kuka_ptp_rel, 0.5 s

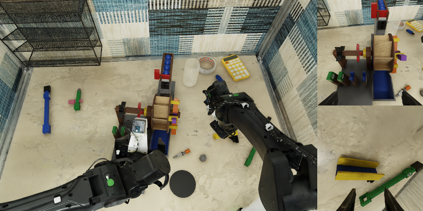R joints 9 98 70 -57 20 -20, 322 -315 82, 10 -34 -93, 45 -82 35, 43. L joints -69 88 68 -33 -46 -43, 251 -6 204, 81 -14 -56, -17 -98 0, 94. Camera 19 -46 827, 49 -2 -87, -5 -100 -1

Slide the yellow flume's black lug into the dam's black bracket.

R: PTP_REL {A1 -1.95, A2 0.14, A3 0.34, A4 -0.06, A5 -4.78, A6 17.98}
R: GRIP(43.2)
L: GRIP(94.0)
